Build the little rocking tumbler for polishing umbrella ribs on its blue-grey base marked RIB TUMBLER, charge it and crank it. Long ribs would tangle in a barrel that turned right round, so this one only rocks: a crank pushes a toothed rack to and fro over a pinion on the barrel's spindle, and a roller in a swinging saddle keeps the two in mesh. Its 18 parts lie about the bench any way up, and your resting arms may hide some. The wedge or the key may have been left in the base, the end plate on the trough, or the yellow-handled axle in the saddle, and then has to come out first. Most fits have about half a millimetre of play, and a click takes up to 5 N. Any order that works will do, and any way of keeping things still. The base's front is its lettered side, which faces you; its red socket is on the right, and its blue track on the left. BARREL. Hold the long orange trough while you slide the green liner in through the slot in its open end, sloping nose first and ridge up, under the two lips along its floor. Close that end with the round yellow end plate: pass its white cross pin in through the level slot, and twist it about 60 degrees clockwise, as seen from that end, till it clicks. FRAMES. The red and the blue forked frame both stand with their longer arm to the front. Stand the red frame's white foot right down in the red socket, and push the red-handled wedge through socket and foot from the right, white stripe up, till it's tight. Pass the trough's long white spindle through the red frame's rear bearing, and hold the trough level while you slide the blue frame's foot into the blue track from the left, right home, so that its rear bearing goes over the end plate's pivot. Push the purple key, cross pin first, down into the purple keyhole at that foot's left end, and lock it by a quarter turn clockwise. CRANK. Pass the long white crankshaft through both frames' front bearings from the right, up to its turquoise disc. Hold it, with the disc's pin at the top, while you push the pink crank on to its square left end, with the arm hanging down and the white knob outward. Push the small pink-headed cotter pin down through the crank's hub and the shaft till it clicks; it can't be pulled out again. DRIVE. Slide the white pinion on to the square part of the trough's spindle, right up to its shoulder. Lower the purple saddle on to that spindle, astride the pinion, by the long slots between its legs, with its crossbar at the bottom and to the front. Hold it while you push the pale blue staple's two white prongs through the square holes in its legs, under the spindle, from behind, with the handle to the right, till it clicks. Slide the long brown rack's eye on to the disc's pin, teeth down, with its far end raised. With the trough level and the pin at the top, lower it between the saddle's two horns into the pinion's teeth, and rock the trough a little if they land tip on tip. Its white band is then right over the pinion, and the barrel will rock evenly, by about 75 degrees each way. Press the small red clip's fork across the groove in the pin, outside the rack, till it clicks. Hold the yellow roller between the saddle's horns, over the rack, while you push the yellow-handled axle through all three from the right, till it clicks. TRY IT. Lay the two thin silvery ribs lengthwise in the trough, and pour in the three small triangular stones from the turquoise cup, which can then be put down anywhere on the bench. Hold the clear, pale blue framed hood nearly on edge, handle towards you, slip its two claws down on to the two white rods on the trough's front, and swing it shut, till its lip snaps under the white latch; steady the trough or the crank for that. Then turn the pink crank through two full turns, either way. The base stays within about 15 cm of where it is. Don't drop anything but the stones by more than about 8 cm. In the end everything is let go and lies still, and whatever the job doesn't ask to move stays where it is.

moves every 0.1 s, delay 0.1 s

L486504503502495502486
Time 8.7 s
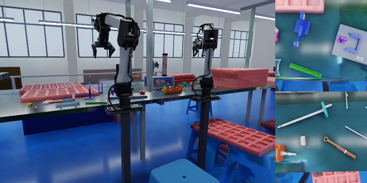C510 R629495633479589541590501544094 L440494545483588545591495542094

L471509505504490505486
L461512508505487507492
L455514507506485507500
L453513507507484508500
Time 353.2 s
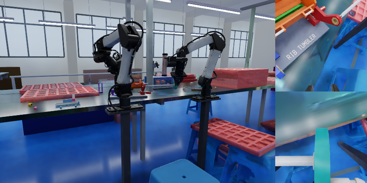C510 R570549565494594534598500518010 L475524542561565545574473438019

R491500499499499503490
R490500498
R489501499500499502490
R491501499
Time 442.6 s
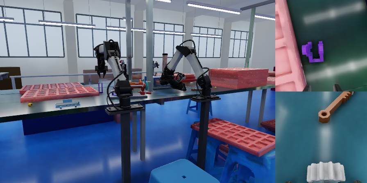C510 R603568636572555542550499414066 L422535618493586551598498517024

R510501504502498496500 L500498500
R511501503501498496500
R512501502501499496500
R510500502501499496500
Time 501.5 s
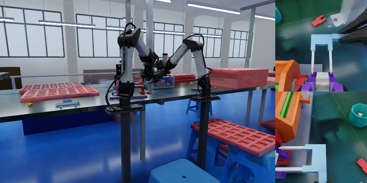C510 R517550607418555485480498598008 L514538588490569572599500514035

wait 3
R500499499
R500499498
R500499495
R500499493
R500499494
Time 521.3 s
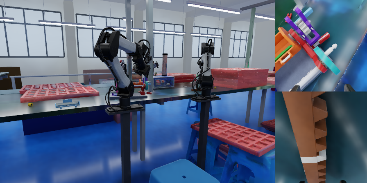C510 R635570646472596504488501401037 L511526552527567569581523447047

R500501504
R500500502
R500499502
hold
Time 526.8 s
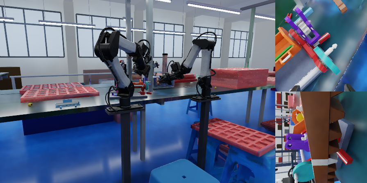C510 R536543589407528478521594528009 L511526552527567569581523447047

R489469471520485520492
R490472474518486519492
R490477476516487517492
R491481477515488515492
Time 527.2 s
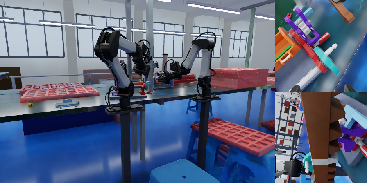C510 R532539580408520467506592539009 L511526552527567569581523447047

R490482480513491514492
R489482487511494513492
R488483490510495511492
R489483493509497510492
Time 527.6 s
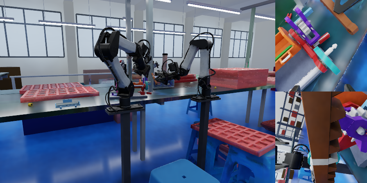C510 R529539574410518460499591542009 L511526552527567569581523447047

R488481497508498510492
R487480500508499511492
R485480502508500511492
R485479503508501510492
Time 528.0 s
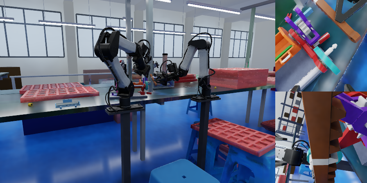C510 R527540571412518457498591542009 L511526552527567569581523447047

R486477504508501510492
R489477505507502510492
R492479506507502510492
R493481505506502509492
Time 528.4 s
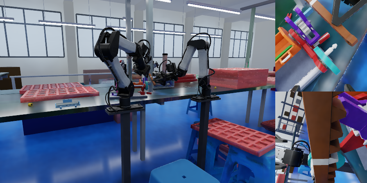C510 R526540571411518457497590544009 L511526552527567569581523447047

R494480505506501509492
R494480505506501509492
R494481505506501509492
R495483504505501508492
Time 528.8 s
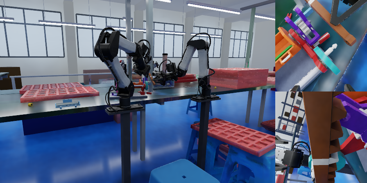C510 R525538572411516458495589545009 L511526552527567569581523447047

R497487503504501506492
R498491501503500504492
R499494500
R500496500
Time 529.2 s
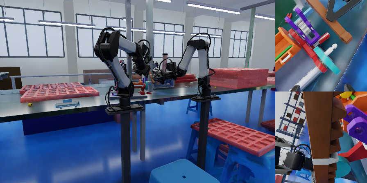C510 R524535572410513459491587548009 L511526552527567569581523447047

R500498499
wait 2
R498499500500501500492
R495498499
R492498499
R493498500
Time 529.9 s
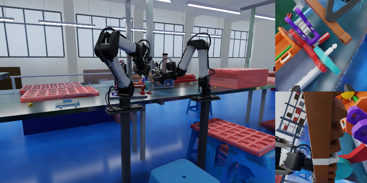C510 R523535572410513458490587549009 L511526552527567569581523447047

R496500502
R499503502
R500504502
R500504502
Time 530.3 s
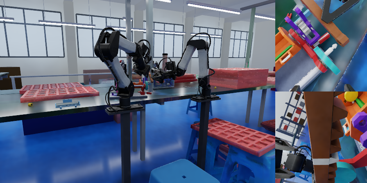C510 R522534572410513459490587549009 L511526552527567569581523447047

R500504502
R500504502
R500504501
R500503501
R500503501
R500503501
R500503500
R500503500
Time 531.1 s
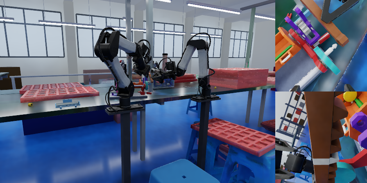C510 R522534572410513459490587548009 L511526552527567569581523447047

hold
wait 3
R498500500500501500492
R496499500
R494499500
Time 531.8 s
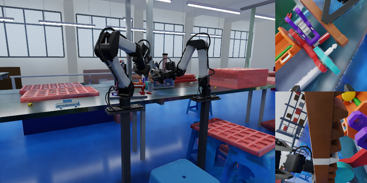C510 R521535572409513460491587548009 L511526552527567569581523447047

R492499500
R491499499
R491499499
R491498498
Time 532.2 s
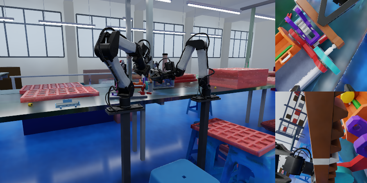C510 R519535572409513460492587548009 L511526552527567569581523447047

R491499498
R491499498
R491499499
R492499499
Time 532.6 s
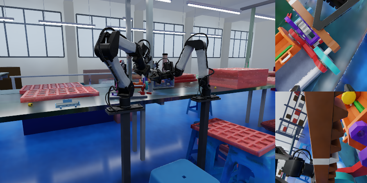C510 R517535572409513460492587548009 L511526552527567569581523447047

R492499498
R494499498
R496499498
R497499498
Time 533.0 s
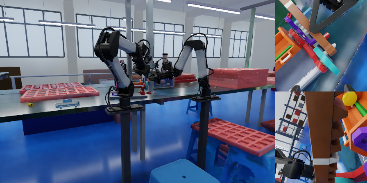C510 R515535571409513460492587548009 L511526552527567569581523447047

R498499499
R499499499
hold
hold
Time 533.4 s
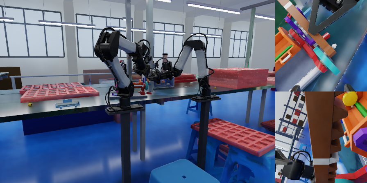C510 R515535571409514460492587548009 L511526552527567569581523447047

R499499499497500501492
R499498499493500501492
R498499499490500500492
R499499500489500500492
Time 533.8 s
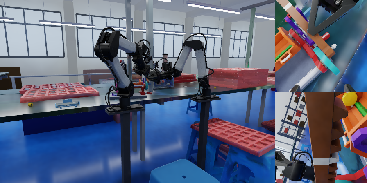C510 R514535571409512460492590544009 L511526552527567569581523447047

R500502499490500500492
R500503500491500499492
R501502500494500500492
R501502500497501500492
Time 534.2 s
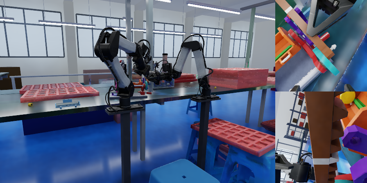C510 R514536571409509459493593536009 L511526552527567569581523447047

hold
hold
hold
hold
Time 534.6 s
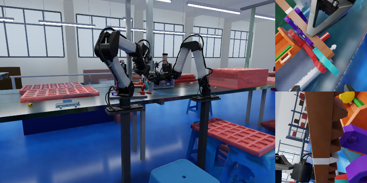C510 R514536571409509459493594535009 L511526552527567569581523447048

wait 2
R501500500495501500492
R501499501491502501492
R501500501489502500492
R501501501488502500492
R502501501489502499492
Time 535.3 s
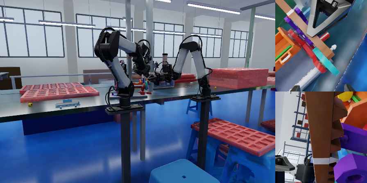C510 R513537571409506458494596526009 L511526552527567569581523447047

R502501501489502499492
R502501501489502499492
R502501501488502500492
R502501501488502500492
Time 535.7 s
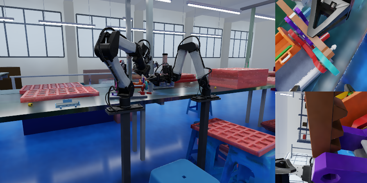C510 R513538572409503458496599515009 L511526552527567569581523447048

R502501501488502499492
R502503501489502499492
R502505501490502498492
R502504501493502499492
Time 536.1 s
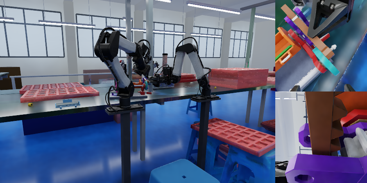C510 R513538572409500458498600504009 L511526552527567569581523447048

R502503501495502499492
R502503500497502499492
R502502500498502499492
R502502501
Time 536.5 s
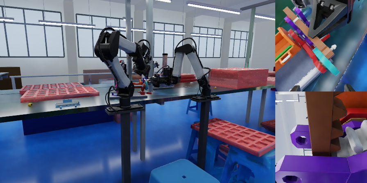C510 R513539572409499458498600501009 L511526552527567569581523447048

R502502501
R502502501
R502502500
R502502501
R502502500499502499514
R502502500499502499514
R502502500499502499512
R503503500
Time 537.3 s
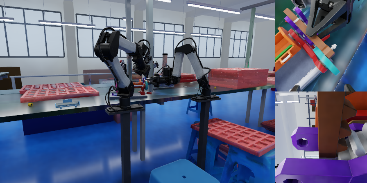C510 R513538572409498459498600501021 L511526552527567569581523447048

R503503499
R503503499
R503503499
R502501499
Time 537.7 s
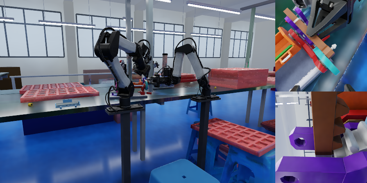C510 R513539572408499460499600500021 L511526552527567569581523447048

hold
hold
hold
R512500502501499500500 L497498513495506502484
R523501505501497500500 L495497526489511504484
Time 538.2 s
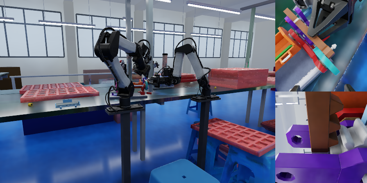C510 R514540572408500460500600500021 L510527553527567569581523446041

R533501507501498498500 L493492537487515503491
R538499510501499496500 L499488539487521500500
R533499506501499496500 L503489527490521498500
R524500500502499494500 L501487525492520495500
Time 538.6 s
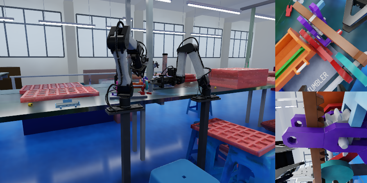C510 R524540576407502463502600499022 L504528568527579556577517439033

R518503496502500491500 L498490525493518494500
R516505495501501489500 L494492528492515493500
R511506497501501489500 L492492528493513492500
R506511500501502487500 L492490528494513490500
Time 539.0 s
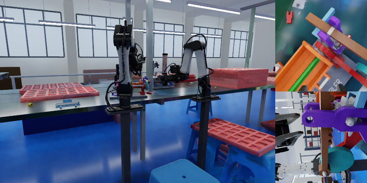C510 R529537574407507464507600502022 L499527579535581547572509431033

R503514501500502486500 L491490526495512489500
R501511501501502486500 L489492526495512488500
R498507500503502487500 L488493525496511487500
R496503501504502488500 L488493524496511487500
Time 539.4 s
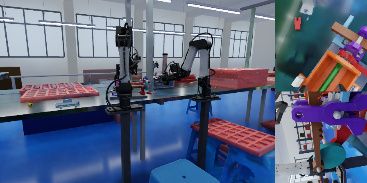C510 R530539574407518466518598501022 L492526591543580542568502427033

R496500499505500489500 L486496523498510486500
R497500499505500489500 L485499522499509486500
R498499498505500488500 L484502522500508486500
R499499498504499491500 L492500513499507488500
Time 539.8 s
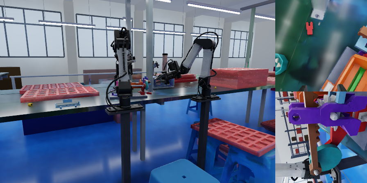C510 R530539574409527469527596505022 L482528601550576540566496425033

R500498498504499491500 L495506514501506489500
R501497497504498490500 L496511515502505489500
R501494495505498489500 L491517522502504489500
R500492496505498492500 L492513519502503490500
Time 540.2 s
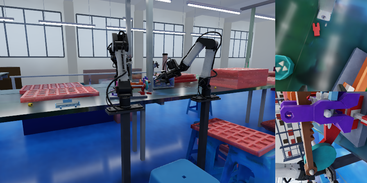C510 R530539573412536470536593507022 L478533606556573539565491424033

R502493495506497491500 L501515521504502492500
R504495494506497488500 L512516522505502494500
R504492492506496488500 L516521526505502494500
R506487491508495487500 L526532524501502494500
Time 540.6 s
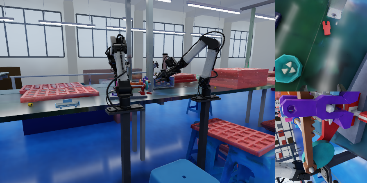C510 R530538572416545470543589512022 L475538613556571543566494425033

R509488490508495485500 L534538520498503493500
R510491490507495485500 L534532515498503494500
R513489489509493482500 L531527512499502495500
R516488487510492479500 L528525510499501495500
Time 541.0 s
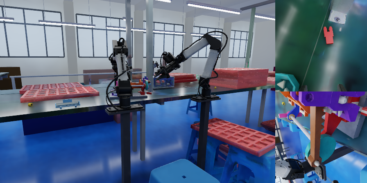C510 R531535569423557471553582520022 L483548618558570541564492424033

R518483485511490477500 L525524508498501495500
R522483484512489476500 L523525507497501496500
R526487484511488474500 L517520503497502496500
R528490484511487472500 L513514499497502497500
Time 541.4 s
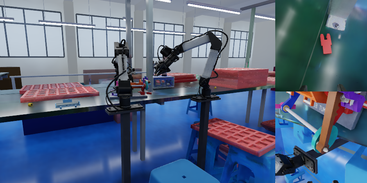C510 R532526566435571473562570535022 L489553620560569541564491423033

R524492487509487473500 L509511497497502497500
R520492489508488476500 L508509497497501497500
R518497492506491481500 L508509497497501497500
R515499493504493484500 L508509497497502497500
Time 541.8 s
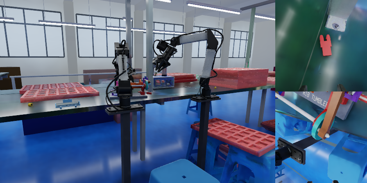C510 R534521563450583474568556548022 L489553621560569541564491423033

R511500494503493486500 L508509497497502497500
R506497495503494488500 L508508497497502498500
R505498496502495491500 L507505497498502498500
R506498496501495492500 L506501498
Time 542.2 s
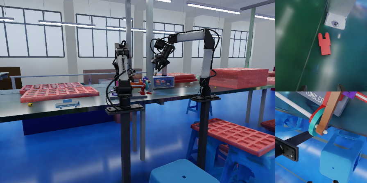C510 R533520562457587475570549552022 L490556620560570539563489423033

R505498496501496493500 L503498498
R502496495501495494500 L502498498
R501495495501495494500 L501498499
R503497495500496494500
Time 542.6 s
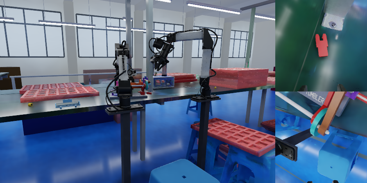C510 R532519562459588476569547554022 L491556620561569539562488423033

R506499496500497495500
R508501496500497494500
R509501496500497495500
R509501497500497495500
R508501497500497495500
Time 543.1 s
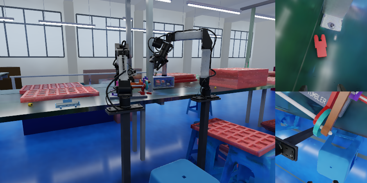C510 R532519562460588476569547555022 L491556620562569538562488423033

R507500497499498495500
R505500498499498496500
R504501498
R503502499
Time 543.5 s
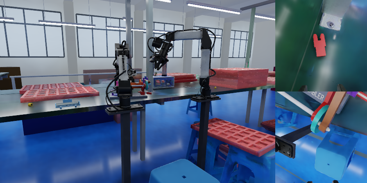C510 R533518561464590475570544557022 L491556619562569538562487423033

hold
hold
hold
hold
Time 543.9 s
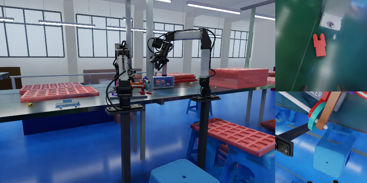C510 R534519561465590475570543557022 L491556620562569538562487423033

hold
hold
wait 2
L506501509505497501500
L512502519509495503500
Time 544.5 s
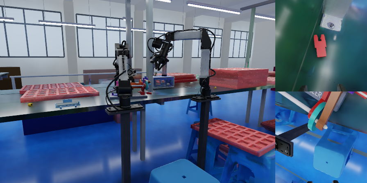C510 R534519561465590475570543557022 L491555620562569539562487423033

L519511521511494504500
L524518518511495505500
L517516514509495504500
L510515514506496504500
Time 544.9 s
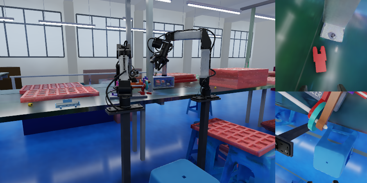C510 R534519561465590475570543557022 L499559623560566544564493423033

L504515514505496503500
L503519512502497503500
L504515509502497503500
L505510510503498503500
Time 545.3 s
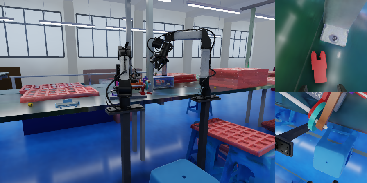C510 R534519561465590475570543557022 L500565625560567544565492424033

L505504512505498503500
L504504513505498503500
L503504512505498503500
L503503512505498503500
